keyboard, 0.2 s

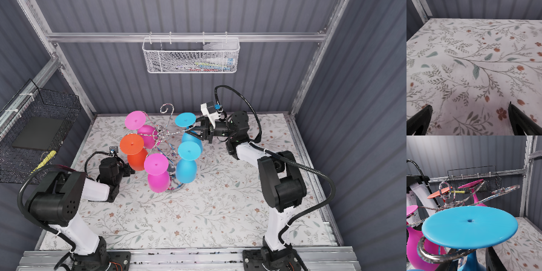R -61 577 513, -99 -11 -3, -4 11 99, 30. L -394 833 530, -16 47 87, 99 7 15, 92. Camera 879, -1 77 64, 100 1 0

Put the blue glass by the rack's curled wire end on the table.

R> x30
